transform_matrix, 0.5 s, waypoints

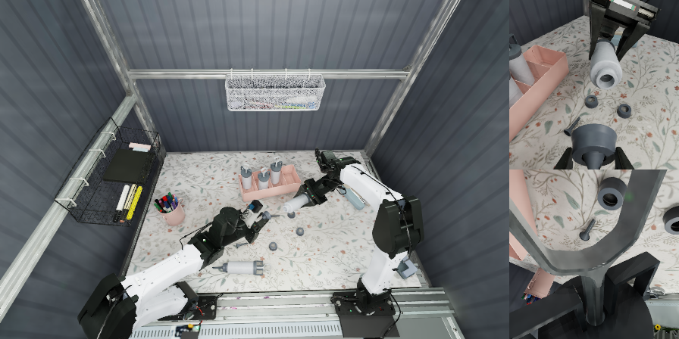R 332 -114 153, -6 63 -78, -83 -47 -31, 43. L 242 39 193, 55 -75 -38, -81 -59 0, 31. Camera -127 74 900, 64 -1 -77, -2 -100 0
right matrix: 0.556 -0.828 -0.065 0.332 -0.623 -0.467 0.627 -0.114 -0.550 -0.308 -0.776 0.153; gripper: 0.043
left matrix: 0.221 -0.806 0.550 0.242 -0.306 -0.592 -0.745 0.039 0.926 -0.004 -0.378 0.193; gripper: 0.031

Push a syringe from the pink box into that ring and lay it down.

right matrix: 0.427 -0.890 -0.159 0.303 -0.568 -0.401 0.719 -0.099 -0.704 -0.216 -0.677 0.148; gripper: 0.028
left matrix: 0.205 -0.850 0.485 0.238 -0.323 -0.526 -0.787 0.016 0.924 0.005 -0.382 0.192; gripper: 0.020
